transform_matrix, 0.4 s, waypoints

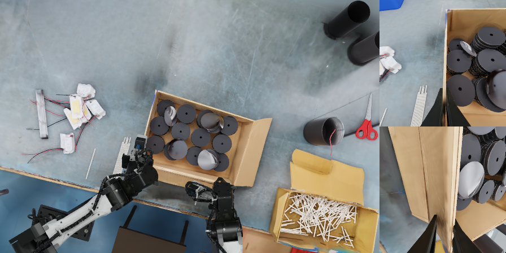R 311 -194 97, 43 13 -89, 90 3 44, 24. L 364 99 106, 74 9 -67, 8 -100 -4, 5. Camera 428 -50 1255, 4 1 -100, 28 -96 0
right matrix: -0.080 0.897 0.435 0.311 0.991 0.026 0.128 -0.194 0.104 0.441 -0.891 0.097; gripper: 0.024
left matrix: 0.671 0.078 0.737 0.364 0.022 -0.996 0.086 0.099 0.741 -0.042 -0.670 0.106; gripper: 0.005

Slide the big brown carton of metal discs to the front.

right matrix: -0.102 0.862 0.496 0.289 0.991 0.043 0.129 -0.209 0.090 0.504 -0.859 0.122; gripper: 0.000
left matrix: 0.565 0.157 0.810 0.346 0.100 -0.988 0.121 0.096 0.819 0.013 -0.574 0.146; gripper: 0.000
